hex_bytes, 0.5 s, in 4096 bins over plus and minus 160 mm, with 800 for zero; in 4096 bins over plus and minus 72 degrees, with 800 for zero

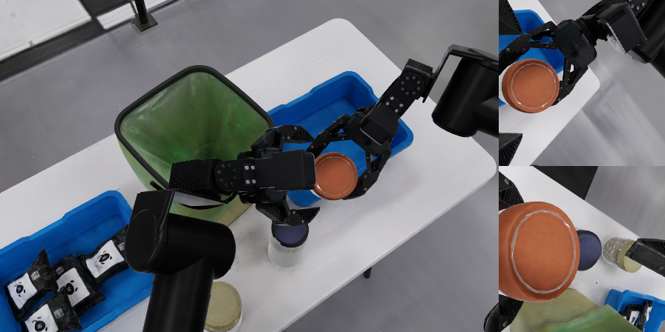R 142 795 397, -51 77 -38, -78 -22 59, 85. L 113 699 365, 72 61 34, 7 42 -90, 108. Camera 953, 0 88 48, 100 0 0

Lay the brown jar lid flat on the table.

8058007FB7FF8017FF9818077F78088047FE7FA000
